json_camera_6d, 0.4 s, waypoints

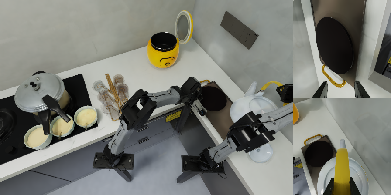R 562 -33 679, 6 -28 96, 100 7 -4, 20. L 298 13 949, 65 14 75, -63 64 43, 40. Camera 900, -1 -54 -84
{"right": {"position": [0.562, -0.033, 0.679], "rotation": [0.055, -0.957, -0.283, 0.997, 0.070, -0.042], "gripper": 0.020}, "left": {"position": [0.298, 0.013, 0.949], "rotation": [0.418, 0.756, -0.504, -0.634, 0.640, 0.434], "gripper": 0.040}}

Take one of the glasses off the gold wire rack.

{"right": {"position": [0.562, -0.033, 0.679], "rotation": [0.055, -0.957, -0.284, 0.997, 0.069, -0.042], "gripper": 0.000}, "left": {"position": [0.281, 0.016, 0.941], "rotation": [0.409, 0.760, -0.505, -0.653, 0.630, 0.420], "gripper": 0.041}}
